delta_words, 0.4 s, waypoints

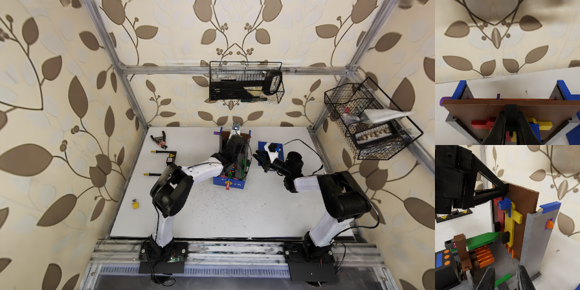R 191 726 530, -76 10 65, 65 0 76, 21. L 81 678 603, 15 30 94, 99 3 -17, 12. Camera 889, -1 78 63, 100 1 0

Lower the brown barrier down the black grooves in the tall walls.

R right 0 tipaway 0 open 1 L left 2 up 2 near 1 tipaway 1 tipright 1 close 2
